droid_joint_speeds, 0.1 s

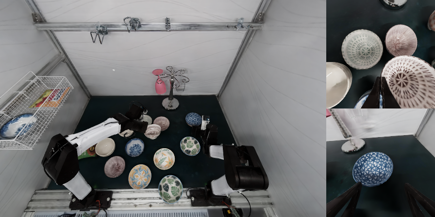R joints -3 89 24 39 -3 2, 392 -317 70, 89 1 -45, -2 -100 -6, 93. L joints -35 102 77 -36 1 -17, 359 52 112, 39 -30 -87, -35 -92 16, 5. Camera -62 -61 798, 64 -1 -76, -1 -100 0

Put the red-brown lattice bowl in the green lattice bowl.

[0.00, 0.00, 0.00, 0.00, 0.00, 0.00, 0.00, 0.27, 0.20, 0.35, -0.17, 0.08, 0.18, 1.00]
